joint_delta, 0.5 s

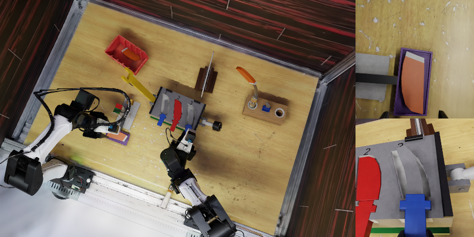R joints 52 90 27 25 40 39, 298 -97 84, 89 9 -46, -1 -98 -21, 18. L joints -6 75 45 -54 30 78, 207 202 94, 3 -50 -86, -100 -9 1, 43. Camera 69 -144 1469, 20 7 -98, 33 -94 0

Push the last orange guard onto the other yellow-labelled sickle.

R498492534408505509482 L474458391650482474501
